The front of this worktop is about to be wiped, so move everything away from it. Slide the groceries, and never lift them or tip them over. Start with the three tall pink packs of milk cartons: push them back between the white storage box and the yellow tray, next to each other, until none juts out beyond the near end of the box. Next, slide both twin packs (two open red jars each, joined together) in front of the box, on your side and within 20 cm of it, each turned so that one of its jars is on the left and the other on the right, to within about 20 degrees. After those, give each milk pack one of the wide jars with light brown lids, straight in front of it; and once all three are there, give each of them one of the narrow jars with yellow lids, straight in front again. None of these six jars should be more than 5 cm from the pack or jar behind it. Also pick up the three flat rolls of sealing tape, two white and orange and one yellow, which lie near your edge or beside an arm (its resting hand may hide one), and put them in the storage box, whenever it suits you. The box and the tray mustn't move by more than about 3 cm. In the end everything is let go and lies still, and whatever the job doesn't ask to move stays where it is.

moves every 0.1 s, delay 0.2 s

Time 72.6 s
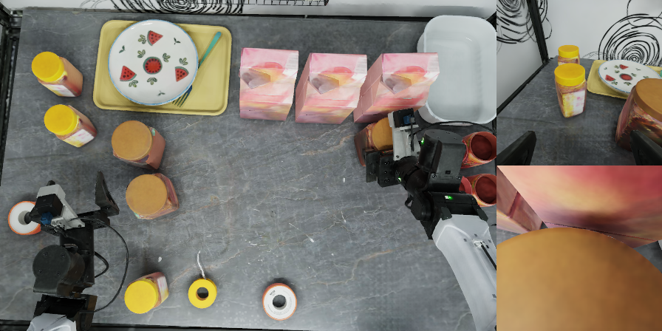C581 R577706297489582556598500519089 L422685279483522596598497518090

R496448482503496502500 L501488454470505499500
R496443481503496502500 L501500449466506499500
R496446479502496502500 L502502446465506499500
R484451473501494502500 L503499443466507499500
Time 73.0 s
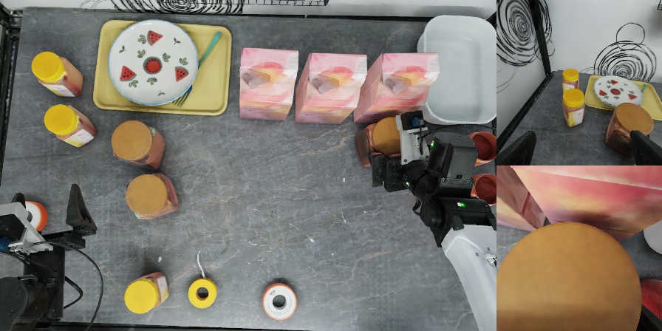C581 R579697294491583556599499517089 L421662270486525596599496515090

R471455467501493503500 L504495441467507499500
R457466466501492503500 L504507452471507499500
R448476469502492504500 L505519463475506499500
R445485472502492504500 L505527473479506499500
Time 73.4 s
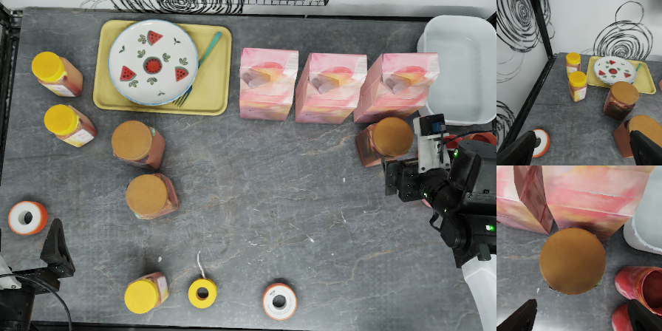C581 R578682288492581558599498517089 L420652256490544589599499512090

R460496476500495504500 L505521481485505499500
R462500477499496503500 L503509489492503499500
R460499477500497503500 L503502494496503500500
R452497475501496503500 L502499496
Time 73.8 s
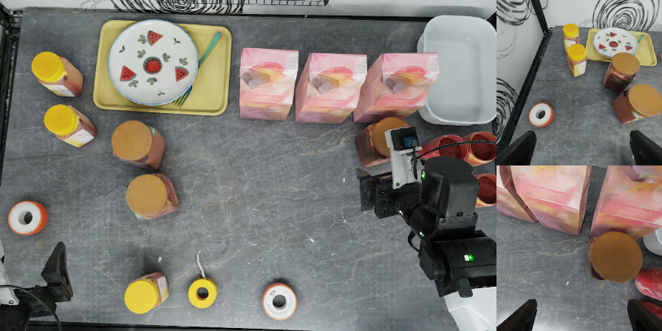C581 R564676283487579560597498523089 L420658248493560580600500509090

R459496478501495504500 L501497497
R462497480501497504500 L501497498
R461499480501497504500 L501497499
R455499477501497503500
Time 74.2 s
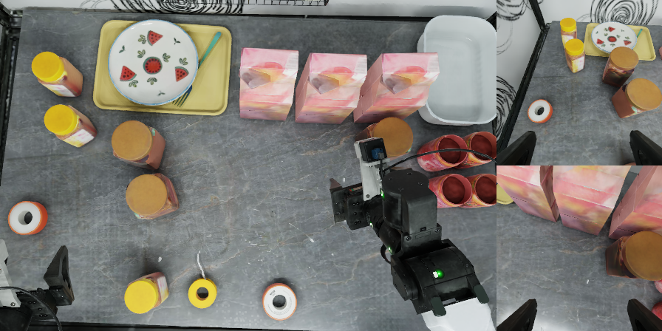C581 R552676279485579560597498526089 L421658247494562578600500507090

R461498479501496504500
R463498481502497504500
R462498482502498504500
R456498481503497503500
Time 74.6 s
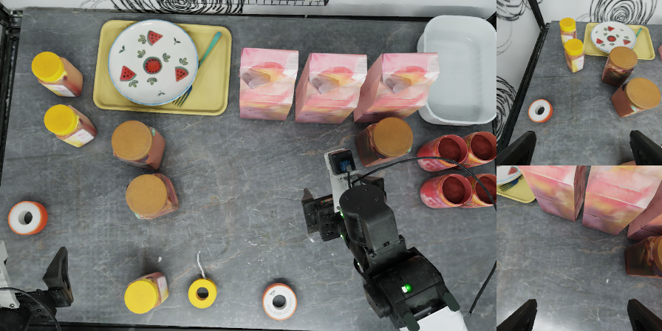C581 R540676274484578560596499528089 L421658247494562578600500507090

R461499484502496503500
R462499487502498504500
R459497488503498504500
R452494487504497505500
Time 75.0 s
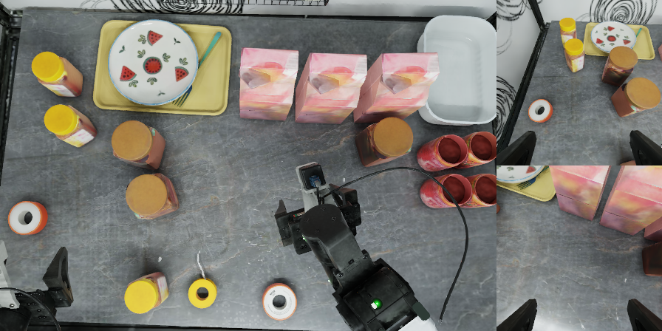C581 R529677269483578561595498530089 L421658247494562578600500507090

R457493488504496505500
R459493489503497505500
R458493489503498505500
R451494486503497505500
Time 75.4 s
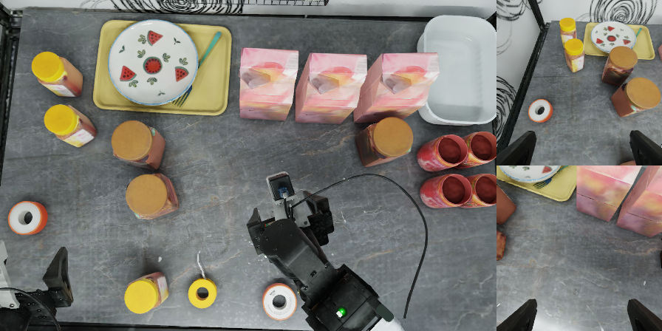C581 R518678266481577562595498532089 L421658247494562578600500507090

R459495485502497504500
R461496486502497504500
R459496487503498504500
R453497484503497504500
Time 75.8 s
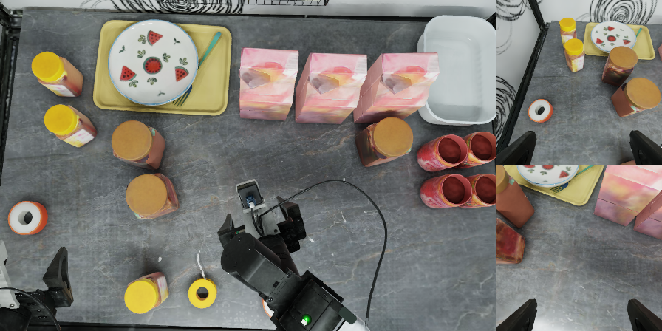C581 R506678264480575563594498533089 L421658247494562578600500507090

R460498485502496504500
R461499485502496504500
R459497486502497504500
R452498485503497504500
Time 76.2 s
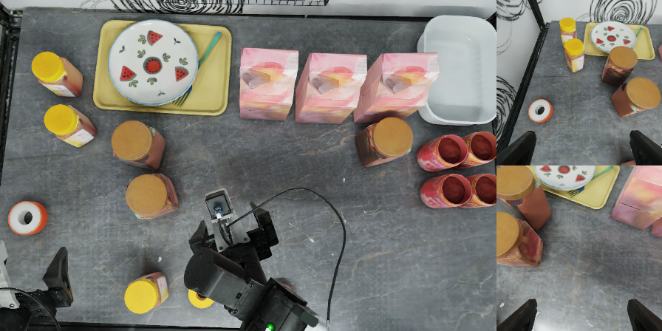C581 R494679261478574564594498535089 L421658247494562578600500507090

R459499484502496503500
R462501484501496503500
R464500486501496503500
R463500487502496503500
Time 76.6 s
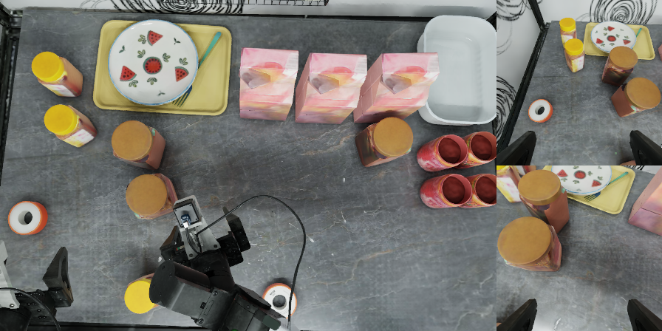C581 R482680259476572565593498536089 L421658247494562578600500507090

R466502484501496502500
R472502485501496501500
R477502488501496501500
R481502489501496501500
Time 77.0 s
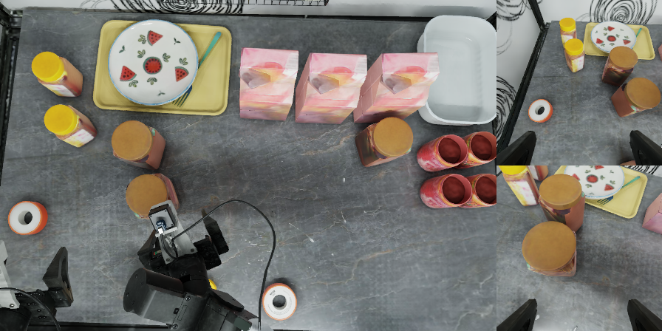C581 R472681258474570567593499537089 L421658247494562578600500507090

R483503490500496501500
R483502490500496502500
R482501490500496502500
R482500489501496502500
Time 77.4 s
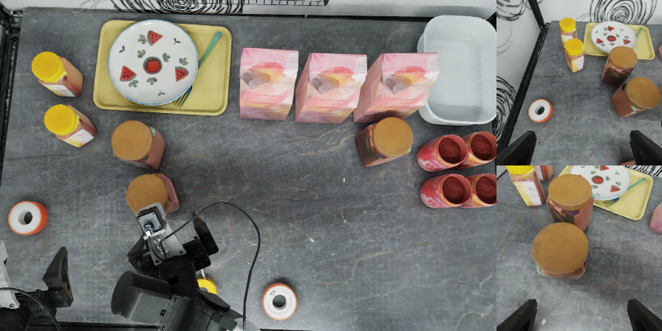C581 R469682258474569567593498538089 L421658247494562578600500507090

R481500489501495502500
R484500489500496502500
R487499490500496502500
R489498490500496502500
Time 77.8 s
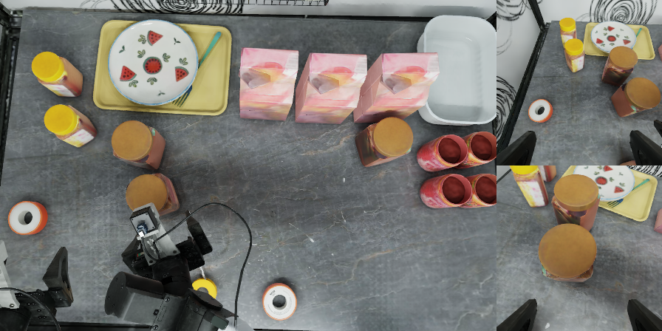C581 R466684258474569568592497538089 L421658247494562578600500507090

R491498490500496502500
R491498489500496502500
R491498489500496501500
R493499490499496501500
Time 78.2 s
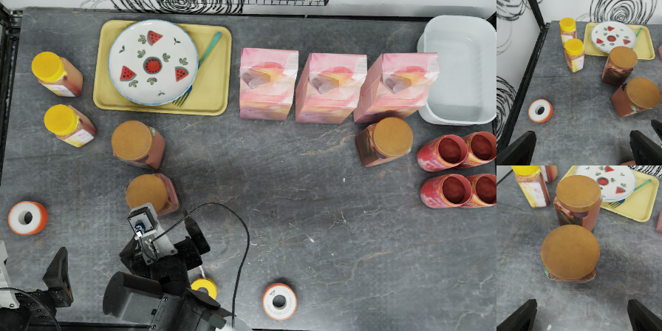C581 R465684258473568568592498539089 L421658247494562578600500507090

R496500494
R498500498
hold
hold
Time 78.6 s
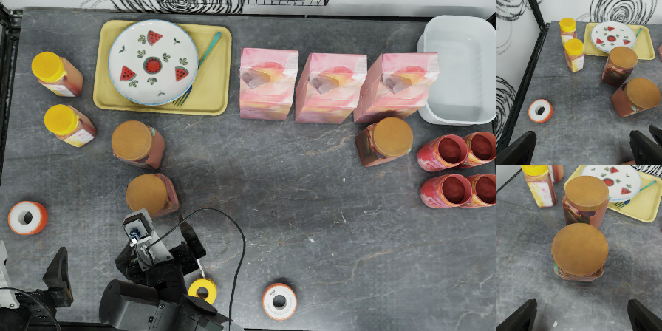C581 R463683256471568567591499541089 L421658247494562578600500507090

hold
hold
hold
hold
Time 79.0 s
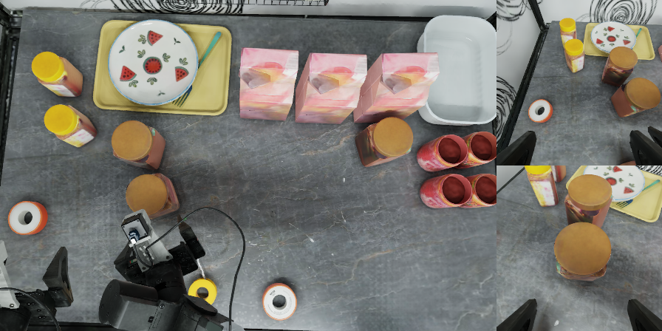C581 R462683255470568566591499542089 L421658247494562578600500507090

hold
R498507505
R495515511
R491524516
R490533520
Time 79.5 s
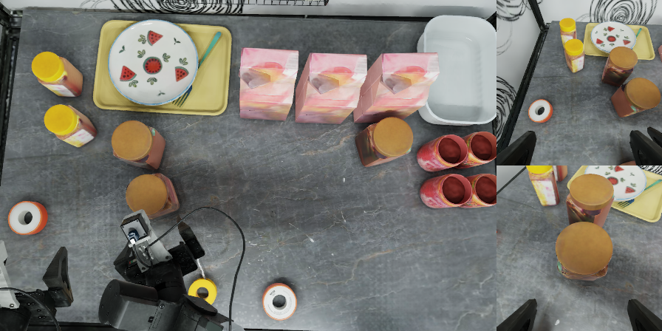C581 R462683255469568566591500542089 L421658247494562578600500507090

R490537521
R489533520
R487528520
R486526520
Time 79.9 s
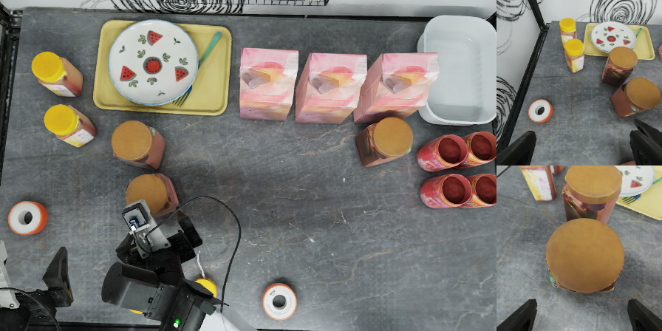C581 R460693260471569566591499542089 L421658247494562578600500507090

R487523519
R489520517
R490518515
R490516514
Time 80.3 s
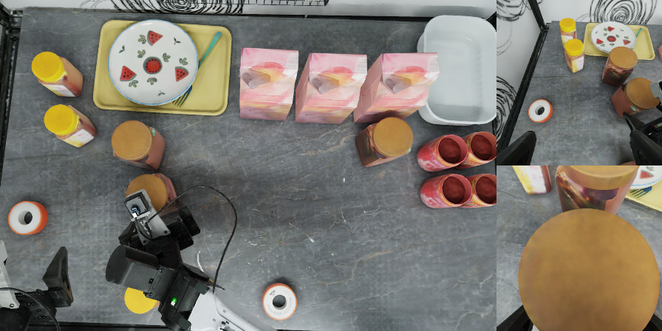C581 R458702265471570565591498542089 L421658247494562578600500507090

R492511511501500502495
R494507508501500502495
R495502506501501502495
R496502505501501501495
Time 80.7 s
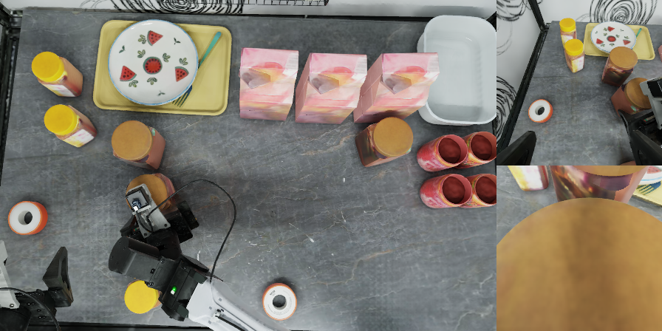C581 R457706268470569566590499543086 L421658247494562578600500507090

R497503505501501500495
R497503504501501500495
R498503504500501500495
R499503503500501500495
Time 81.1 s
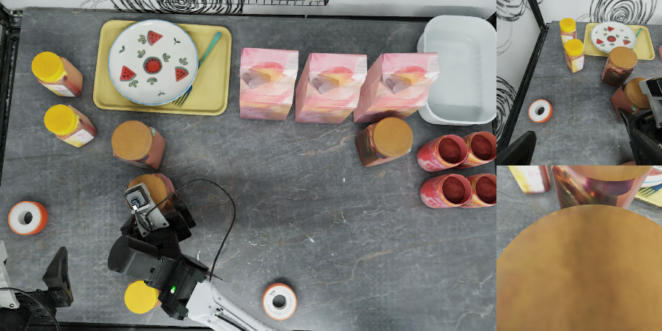C581 R456706268469569566590499543080 L421658247494562578600500507090

R499501501500500500495
R499500499500500500495
R499500498500500501495
R499500499500500501495
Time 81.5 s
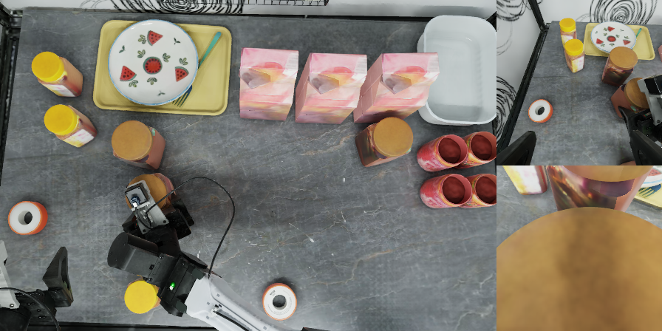C581 R456707269470569567591499542073 L421658247494562578600500507090

R500500500500500500495
R500500500500500500508
R509501503
R518502506500501501500
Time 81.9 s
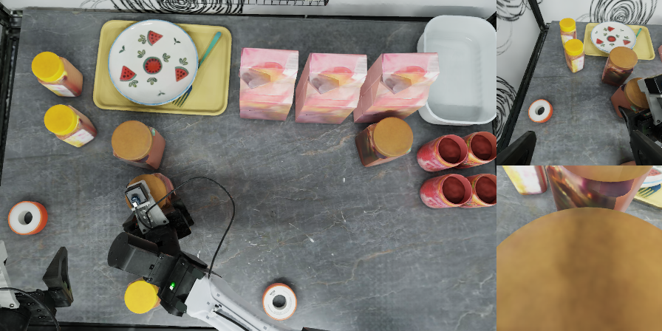C581 R456707269470569567591499542073 L421658247494562578600500507090

R531503509500502500500
R545503513499504499500
R542503513498504497500
R547501516499505496500
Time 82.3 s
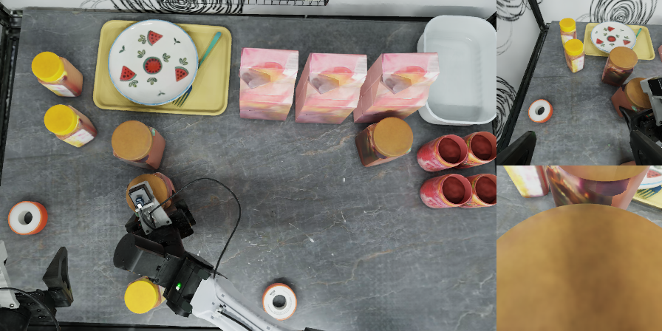C581 R458707270467567567590502543072 L421658247494562578600500507090

R550499516500505496500
R542498510500504496500
R546498512500505495500
R547496514500505496500
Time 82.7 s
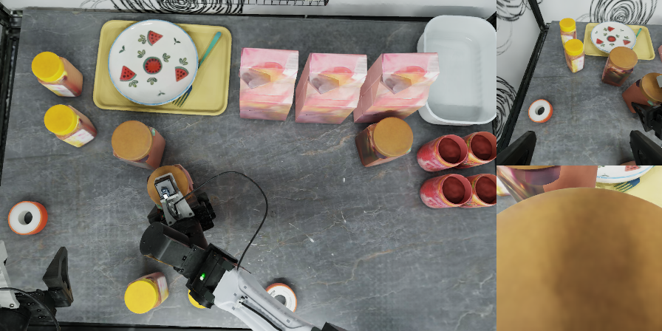C581 R468709273469567567592503539072 L421658247494562578600500507090

R540496510500504496500
R545496513500505496500
R547495514500505497500
R540495509500503497500
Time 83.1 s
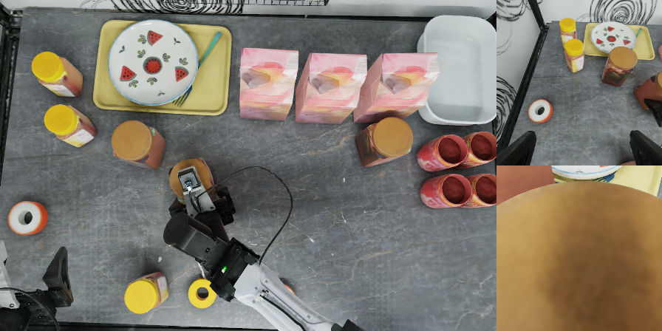C581 R478709277472568568593502536072 L421658247494562578600500507090

R544495511501504497500
R546494512501504497500
R537494508501503498500
R541493510501504498500
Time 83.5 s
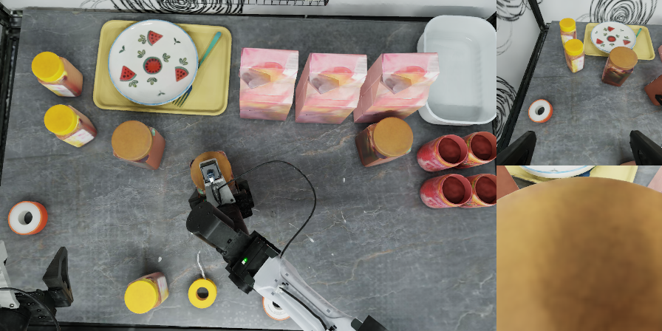C581 R488709280475569568594502533072 L421658247494562578600500507090

R544493512501504498500
R537493508501503498500
R542493511501504498500
R544494511501504498500
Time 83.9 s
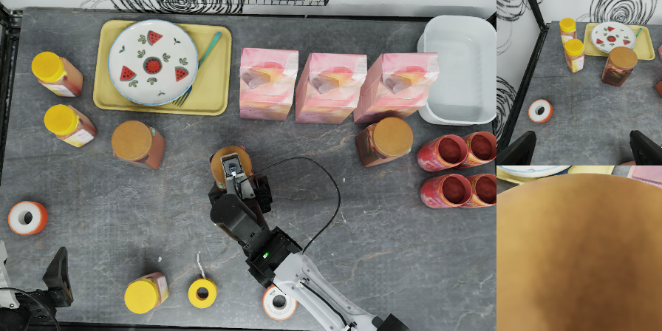C581 R498710283477569569595502531072 L421658247494562578600500507090

R536494507501503498500
R541495509501504497500
R543495510501504498500
R535495506501503498500
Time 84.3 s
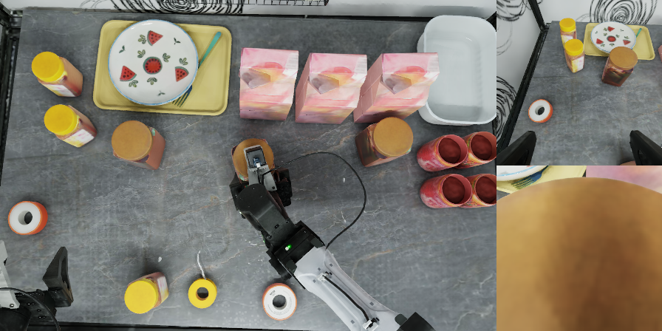C581 R508709286479569569596502527072 L421658247494562578600500507090

R541494508501504498500
R543494509501503498500
R535494506501502498500
R540494508501503498500
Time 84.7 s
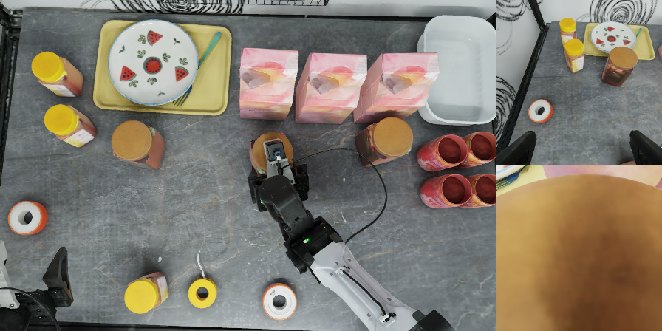C581 R518709289481569570597502525072 L421658247494562578600500507090

R538493508502503498500
R532492505502502498500
R532493505502503498500
R529492504502502499500
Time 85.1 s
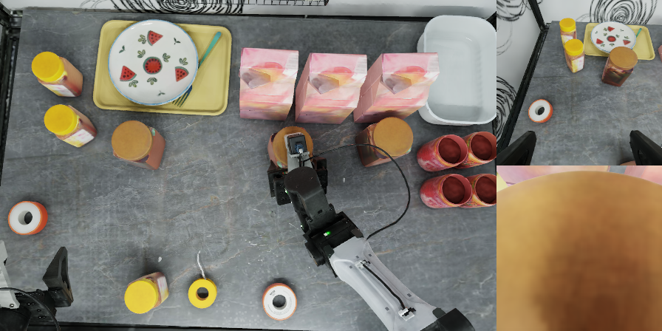C581 R528710293483569570598502522072 L421658247494562578600500507090

R527493503
R526493503501502499500
R522493502
R518493501
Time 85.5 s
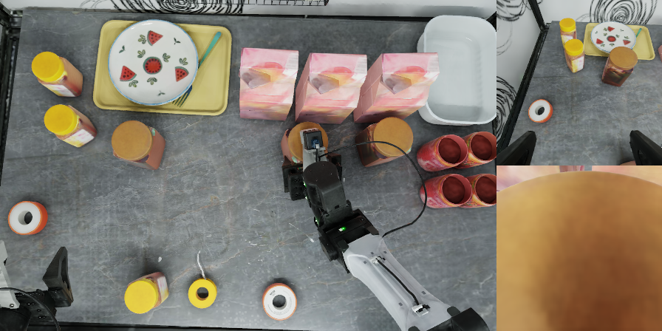C581 R535710295484569571598502520072 L421658247494562578600500507090

R517492500502502498500
R517493500502502498500
R519493500502503498500
R520493500502503499500
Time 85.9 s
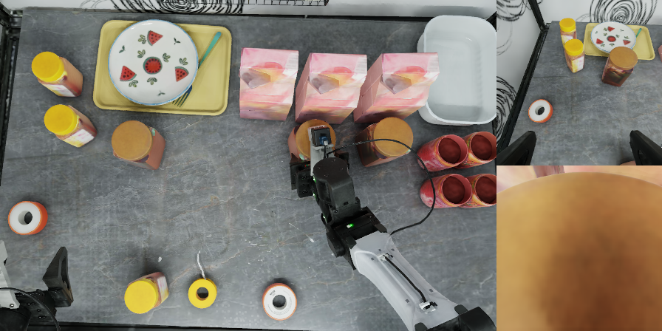C581 R538710296485569570598502520072 L421658247494562578600500507090

R518493500501503499500
R515493499
R511493498
R510493497
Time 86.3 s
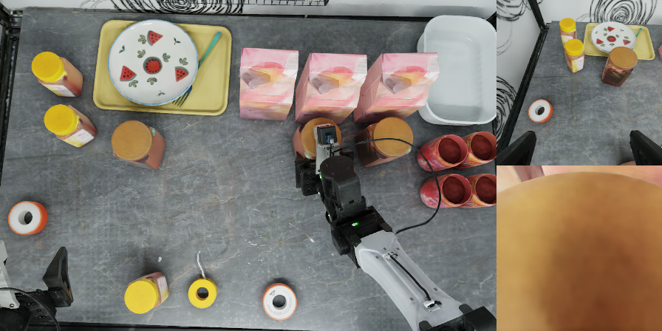C581 R540710296485569571598502519072 L421658247494562578600500507090

R510493497
R509493497
R505493499
R501494501
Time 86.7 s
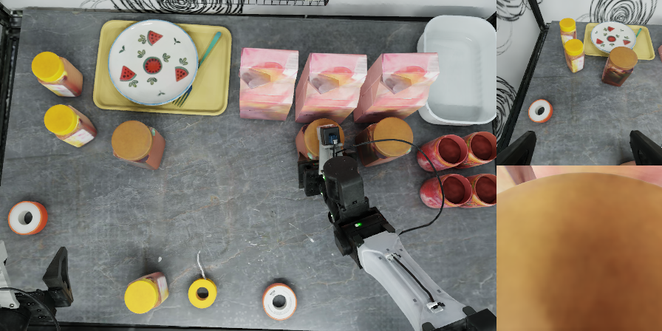C581 R543710296486570570598502518072 L421658247494562578600500507090

R499494503
R498494503503500500500
R498494503503500500500
R498494503
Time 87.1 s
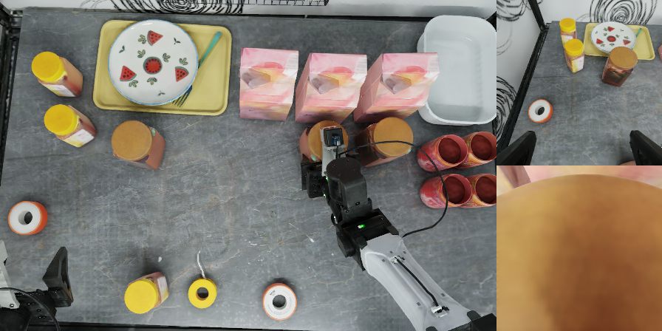C581 R544709295487570570599501517072 L421658247494562578600500507090

R498494504
R498494504
R498495504
R497495503
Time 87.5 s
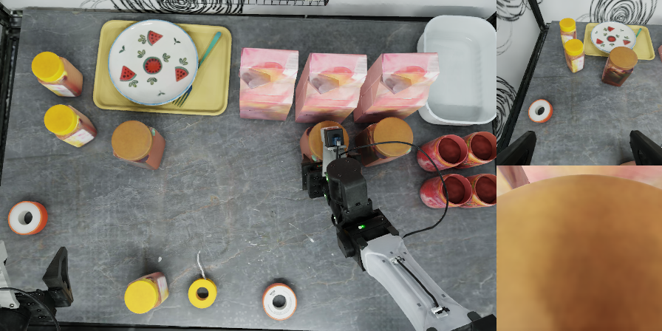C581 R544709295489570570599500516072 L421658247494562578600500507090

R498495504
R498495504
R498495504
R497495503
R498496503
R498496503
R498496503
R498497502
R498497502
R499498501
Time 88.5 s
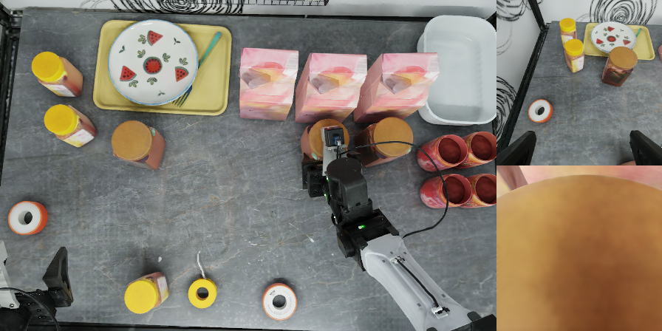C581 R544709295489570571599500516072 L421658247494562578600500507090

hold
hold
hold
hold
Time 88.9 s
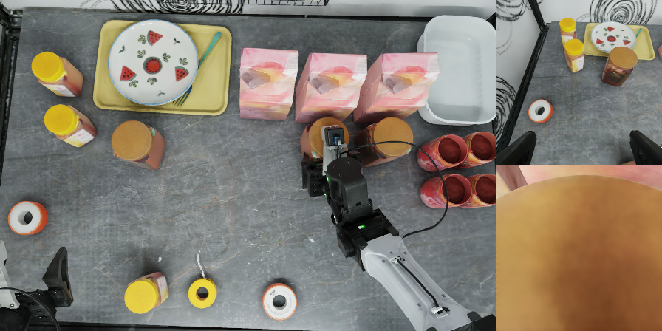C581 R544708296488569571599500516072 L421658247494562578600500507090

hold
hold
hold
hold
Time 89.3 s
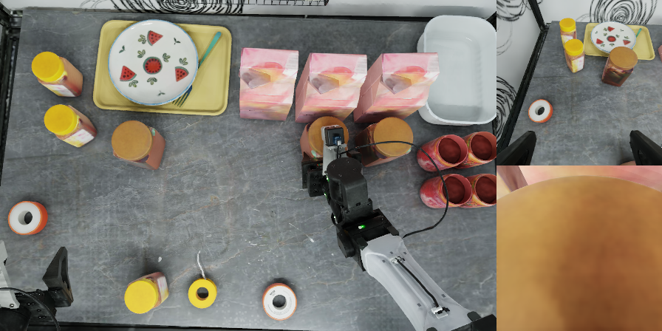C581 R544708296488569571599500516072 L421658247494562578600500507090

hold
hold
hold
hold
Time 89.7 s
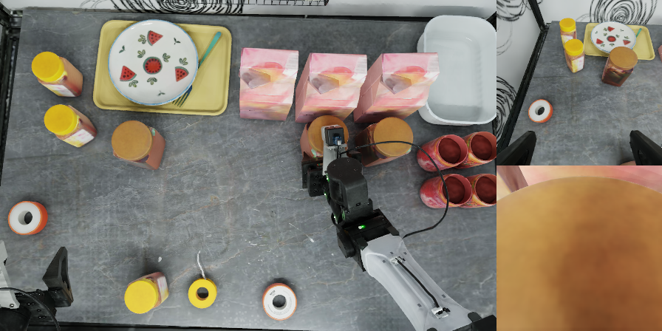C581 R544708296488569572599500516072 L421658247494562578600500507090

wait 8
R499506498499499500506 L507500511499503500500
R499511497498499499500 L515500523498506500500
R499511497498499499518 L521506533498508500500
R500511497498499499518 L521510537499508500500
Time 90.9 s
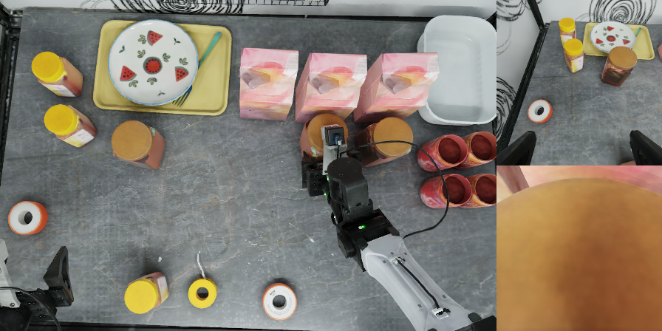C581 R544708296488568572599500517072 L422658248496563578600501505090

R502514495496500499511 L519513537501506500500
R504521490492500497500 L513510527502504500500
R506519483490500496500 L514515527501504500500
R507513478490500496500 L515520528501504499500
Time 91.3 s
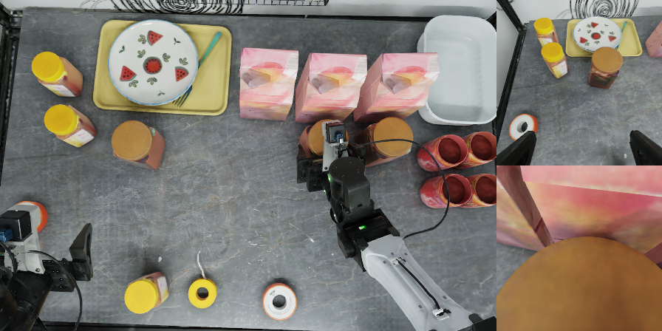C581 R543704299486562577599502517089 L430662259504566575600501494090

R509506475490500496500 L519524532501506499500
R508509475490500496500 L515520525501505499500
R508512472488500495500 L515520526501505499500
R509516469487500494500 L517520527501506499500
